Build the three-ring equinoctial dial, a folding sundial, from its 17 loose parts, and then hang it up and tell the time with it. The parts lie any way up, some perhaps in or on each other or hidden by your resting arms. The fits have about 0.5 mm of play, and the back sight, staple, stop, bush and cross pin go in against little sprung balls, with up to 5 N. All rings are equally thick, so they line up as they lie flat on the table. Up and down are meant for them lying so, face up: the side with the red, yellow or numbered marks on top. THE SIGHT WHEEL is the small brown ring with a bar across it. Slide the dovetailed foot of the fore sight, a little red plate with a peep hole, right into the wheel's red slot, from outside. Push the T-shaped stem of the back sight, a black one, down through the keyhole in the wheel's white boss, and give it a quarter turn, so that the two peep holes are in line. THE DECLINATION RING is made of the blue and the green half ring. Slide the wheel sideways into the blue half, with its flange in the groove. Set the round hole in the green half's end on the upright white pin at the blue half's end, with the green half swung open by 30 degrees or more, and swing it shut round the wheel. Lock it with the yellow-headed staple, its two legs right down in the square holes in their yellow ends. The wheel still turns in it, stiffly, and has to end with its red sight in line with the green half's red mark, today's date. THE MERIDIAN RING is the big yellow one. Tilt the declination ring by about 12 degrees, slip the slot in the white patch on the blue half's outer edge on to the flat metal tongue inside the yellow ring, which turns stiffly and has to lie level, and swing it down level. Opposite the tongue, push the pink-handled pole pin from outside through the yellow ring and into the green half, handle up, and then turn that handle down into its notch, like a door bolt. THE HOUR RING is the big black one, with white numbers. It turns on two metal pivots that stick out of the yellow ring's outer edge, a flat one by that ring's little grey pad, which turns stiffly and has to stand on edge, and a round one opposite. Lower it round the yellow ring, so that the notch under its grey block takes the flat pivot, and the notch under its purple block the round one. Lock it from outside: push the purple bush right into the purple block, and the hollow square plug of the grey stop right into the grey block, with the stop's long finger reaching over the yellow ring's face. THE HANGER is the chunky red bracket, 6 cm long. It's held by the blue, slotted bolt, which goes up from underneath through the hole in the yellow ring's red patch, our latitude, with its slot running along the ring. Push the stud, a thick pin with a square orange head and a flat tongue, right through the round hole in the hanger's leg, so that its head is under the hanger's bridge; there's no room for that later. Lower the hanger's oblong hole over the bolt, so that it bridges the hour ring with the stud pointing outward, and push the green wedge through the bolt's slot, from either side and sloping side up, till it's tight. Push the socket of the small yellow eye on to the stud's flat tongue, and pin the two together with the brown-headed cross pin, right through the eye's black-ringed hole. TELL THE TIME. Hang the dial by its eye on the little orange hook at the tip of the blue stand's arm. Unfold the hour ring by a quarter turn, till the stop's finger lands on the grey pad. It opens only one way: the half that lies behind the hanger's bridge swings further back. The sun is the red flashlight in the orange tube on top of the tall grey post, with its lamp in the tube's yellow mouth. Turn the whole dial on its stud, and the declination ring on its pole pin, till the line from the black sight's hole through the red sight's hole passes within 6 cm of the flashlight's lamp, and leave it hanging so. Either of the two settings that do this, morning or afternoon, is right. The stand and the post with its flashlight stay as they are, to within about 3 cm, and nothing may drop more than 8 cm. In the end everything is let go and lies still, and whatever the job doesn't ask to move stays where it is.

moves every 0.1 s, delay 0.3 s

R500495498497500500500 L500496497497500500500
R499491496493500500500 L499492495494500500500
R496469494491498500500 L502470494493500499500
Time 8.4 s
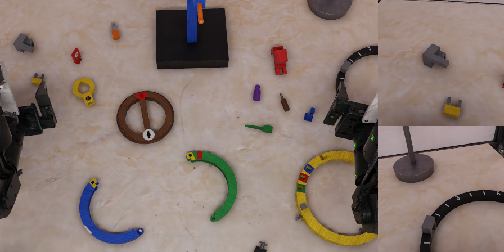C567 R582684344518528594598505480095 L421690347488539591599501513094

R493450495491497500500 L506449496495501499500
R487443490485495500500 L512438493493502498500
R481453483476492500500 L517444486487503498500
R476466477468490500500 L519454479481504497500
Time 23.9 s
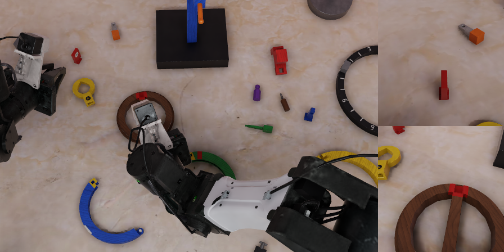C567 R480698329464549579591500541000 L436697361533550580592500461021

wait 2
L502504507
L505507514
L508510522500499500500
L509505529
L508500530504499499500
L506498528504499499500
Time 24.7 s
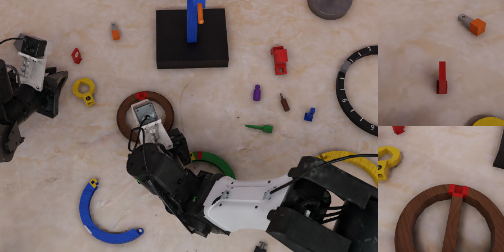C567 R480698330464549579591500541000 L437702361533553578592499461021

L503495520504499499500
L503494517504499499500
L504494516504499499500
L504496517503499499500
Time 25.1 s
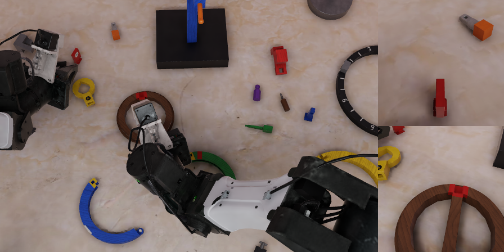C567 R480698330464549579591500541000 L439706368533553578592499461021

L504496517503499499500
L502494514503499499500
L503493514503499499500
L503494514
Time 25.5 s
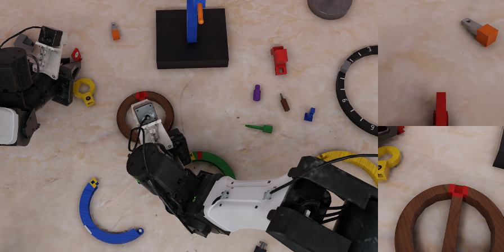C567 R480698330464549579591500541000 L440707370533553578592499461021

L503494513
L503495513
L503495513
L503494513
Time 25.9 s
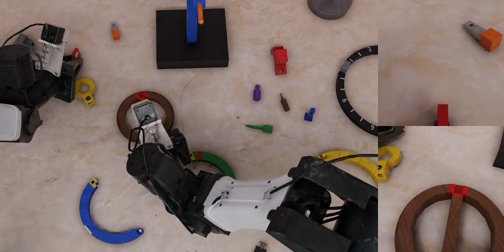C567 R480698330464549579591500541000 L441708372533552579592499462021

L502493511
L501492508
L501492508
L501492508
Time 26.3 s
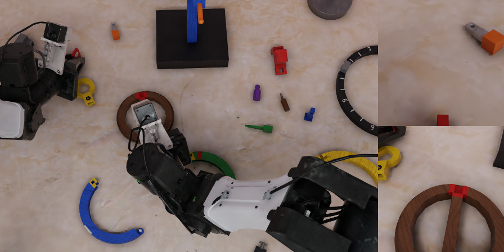C567 R480698330464549579591500541000 L442709374533552579593499462021

L501493507
L501496504
hold
hold
hold
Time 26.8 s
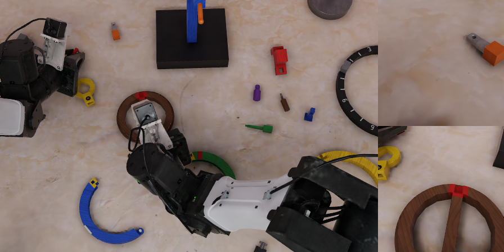C567 R480698330464549579591500541000 L442707376533550580593500462021

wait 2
R501508502 L500500500500501501480
R502515504 L500500500500501501480
R502520504 L500500500500500500494
R502520503500499500500
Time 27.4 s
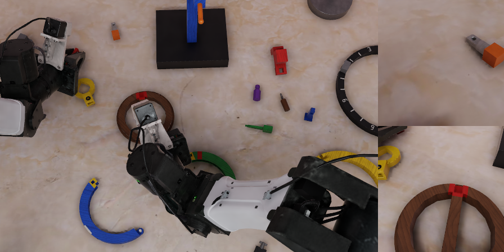C567 R480698329464549579591500541000 L442707376533550580593500462014

R502512503
R502507503
R504506502 L500496498499501501496
R505508502 L500493497498501500496
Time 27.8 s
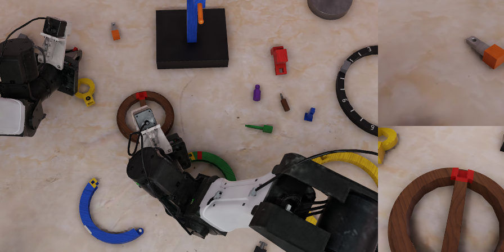C567 R480705329464551578591499542000 L442707376533550580593500462005

R507509501499500499500 L502481497499502500496
R508511500 L503469497500503500496
R510512499498500496500 L511468495501509500496
R510514498497500495500 L519470493502515500496
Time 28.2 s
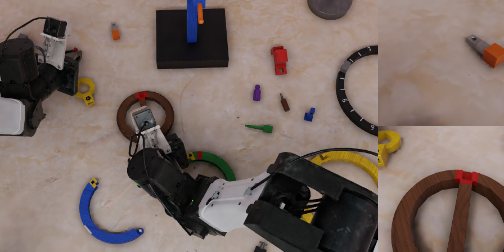C567 R479705330463549579591501542000 L442707376533551580593499462005

R511515498497500495500 L527481489501521500496
R512517497497500494500 L532490484500525501496
R512517497497500494500 L536490481500528500496
R512517497497500494500 L538489481501530500496
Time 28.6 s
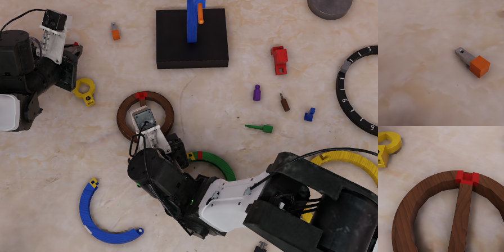C567 R479705330462549579590501543000 L444701375538551577590499457005

R512517497497500494500 L538489480501531499496
R512517497497500494500 L538490479501531499496
R512516497497500494500 L537494477500531499496
R511516497497500494500 L537498475499531499496
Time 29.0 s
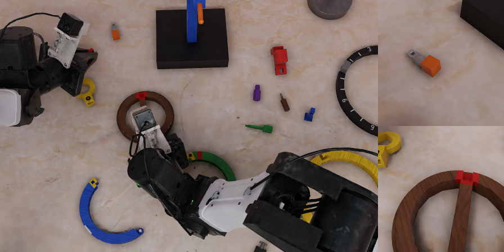C567 R479705330462549579590501543000 L453701371554552566577499437005

R510514498497500495500 L536502474498531499496
R510514498497500494500 L536505472496531499496
R509514498497501494500 L534504473496530499496
R509514498497501494500 L533502474497528498496
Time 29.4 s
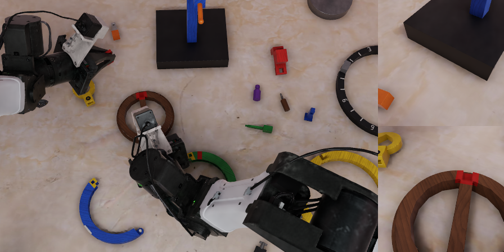C567 R479705330461548579590502543000 L463698368570550550557502418005

R509514498497501494500 L523502477497521498496
R509513498497501494500 L517508479496516498496
R509513498497501494500 L512512482496513498496
R509513498497501494500 L510511486496510497496
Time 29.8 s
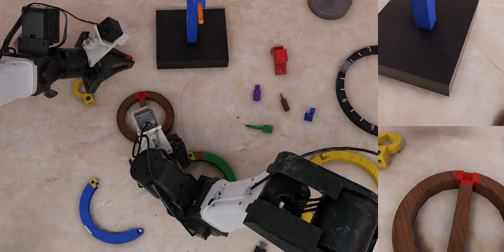C567 R479705330461548579590502543000 L473698365580551531534504406005

R509514498497501494500 L508509486496507497496
R509513498497501494500 L506507486497505497496
R509514498497501494500 L505506487497504497496
R509513498497501494500 L504508486497504497496
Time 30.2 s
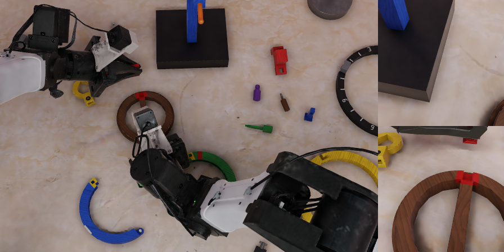C567 R479705330461548579590502543000 L475702363582552523525503403005

R509513498497501494500 L504509483496504497496
R509513498497501494500 L505509480496504497496
R509514498497501494500 L505507480496503497496
R509514498497501494500 L505504483496503497496
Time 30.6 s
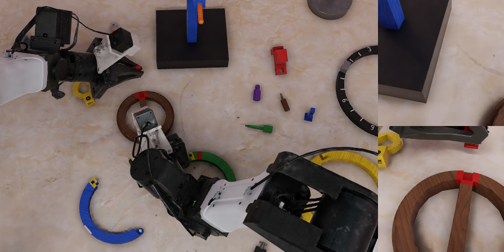C567 R479705330461548579590502543000 L476702362582552522524504403005

R509514498497501494500 L504501487497503497496
R509513498497501494500 L503498490498503496496
R509513498497501494500 L503498490497502496496
R509514498497501494500 L503499490497502497496
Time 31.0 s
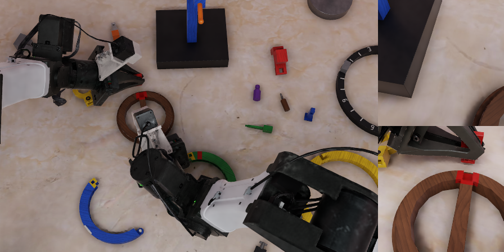C567 R479705330461548579590502543000 L476705360582553521523502403005

R509513498497501494500 L502499489496502497496
R509513498497501494500 L502499490497502497496
R509513498497501494500 L502498492497502498496
R509513498497501494500 L501498495
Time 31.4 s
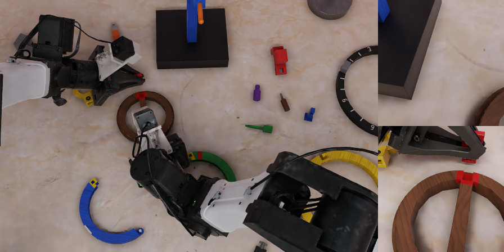C567 R479705330461548579590502543000 L477705359583552521522503403005

R509513498497501494500 L500497498
R509514498497501494500 L500497500
R509513498497501494500 L500497501
R509513498497501494500 L500497502
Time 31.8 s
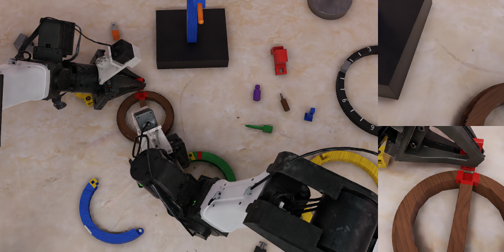C567 R479705330461548579590502543000 L477705357584551517521499402005

R509513498497501494500 L500496503
R509514498497501494500 L500496503
R509514498497501494500 L500496503
R509513498497501494500 L500496503
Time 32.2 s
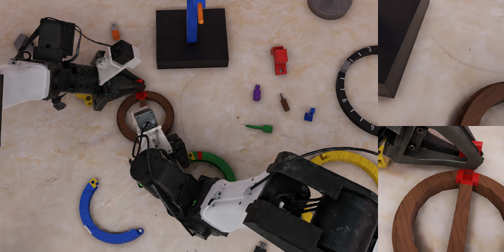C567 R479705330461548579590502543000 L477706356584551517521498402005

R509513498497501494500 L500497503
R509514498497501494500 L500497503
R509513498497501494500 L500497502
R509513498497501494500 L500498502
R509513498497501494500 L500498501
R509513498497501494500
R509513498497501494500
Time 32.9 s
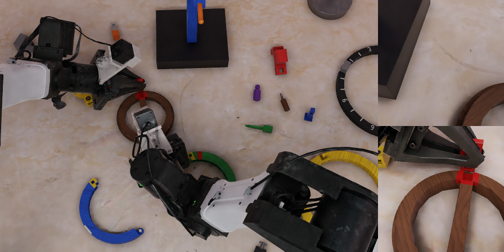C567 R479705330461548579590502543000 L477705357584551517521498402005

R509513498497501494500
R509513498497501494500
R509514498497501494500
R509513498497501494500 L501501500
R509513498497501494500 L502501499
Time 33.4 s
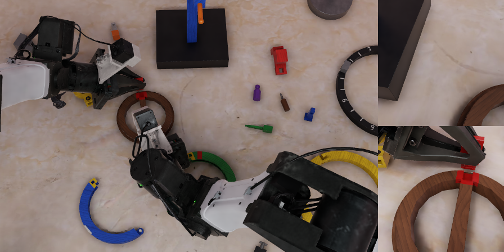C567 R479705330461548579590502543000 L477705357585551517521499402005

R509514498497501494500 L502501499
R509513498497501494500 L501501499
R509513498497501494500
R509514498497501494500 L499502499
R509513498497501494500 L499502498
R509514498497501494500 L499502498
R509513498497501494500 L499503498
